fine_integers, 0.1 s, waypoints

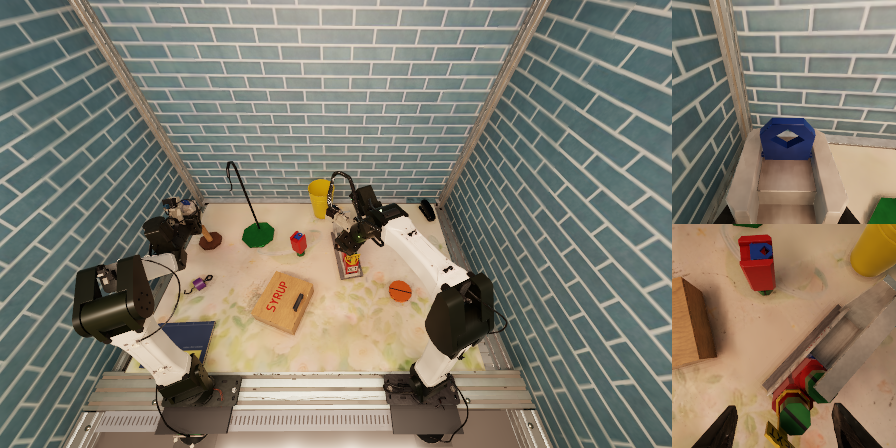R 382 -93 194, 33 41 -85, 80 -60 2, 69. L 517 460 181, 98 11 -15, 11 -99 0, 46. Camera -58 -60 801, 64 -1 -77, -1 -100 1
38151,-9299,19443,-25134,-12751,-7373,6925,51709,45958,18072,-23261,-1264,-20050,4603

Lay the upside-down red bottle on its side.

40066,-5330,19343,-23928,-12561,-8646,6814,51694,45967,18072,-23314,-1482,-19944,3598
